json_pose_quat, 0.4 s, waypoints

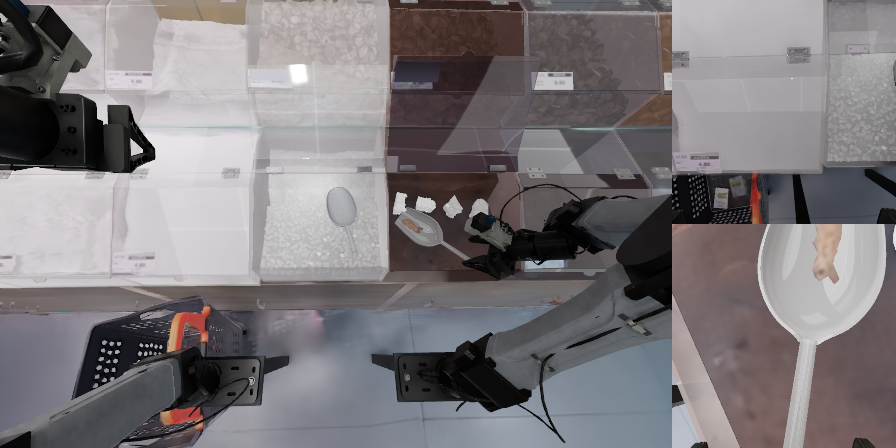R 261 -351 70, 23 53 -82, 89 -46 -6, 70. L 277 271 415, 48 0 -88, -2 -100 -2, 92. Camera 51 -3 671, 43 -2 -90, -2 -100 2
{"right": {"position": [0.261, -0.351, 0.070], "rotation": [0.180, -0.819, -0.487, -0.244], "gripper": 0.070}, "left": {"position": [0.277, 0.271, 0.415], "rotation": [0.005, -0.969, 0.012, -0.248], "gripper": 0.092}}

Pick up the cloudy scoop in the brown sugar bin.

{"right": {"position": [0.270, -0.357, 0.068], "rotation": [0.168, -0.801, -0.514, -0.258]}}
